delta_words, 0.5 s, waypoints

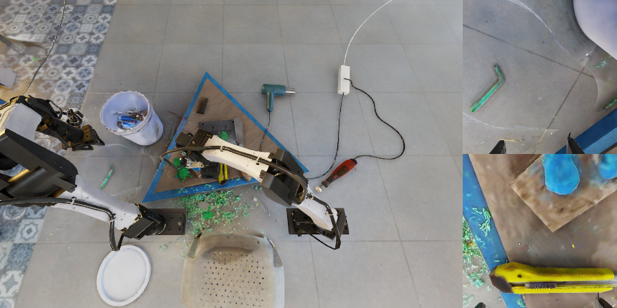R -74 672 158, 5 100 -6, 1 6 100, 75. L -547 610 237, 2 100 2, 92 -3 39, 40. Camera 799, 0 95 31, 100 0 0

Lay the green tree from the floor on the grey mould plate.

R left 21 up 23 near 96 tipnear 10 ccw 52 tipleft 10 open 1 L left 38 down 62 near 61 tipaway 8 cw 31 tipright 1
